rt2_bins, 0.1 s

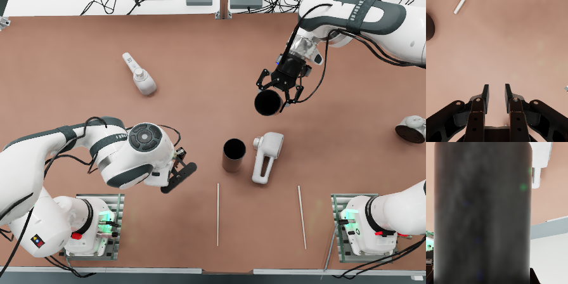R 340 -142 268, -71 42 -56, -53 -85 3, 80. L 155 193 173, 2 1 -100, -63 77 -1, 26. Camera -41 36 1041, 32 1 -95, -1 -100 -2

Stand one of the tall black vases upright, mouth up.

0 146 127 116 135 136 116 141 119 114 119 127 129 111 181
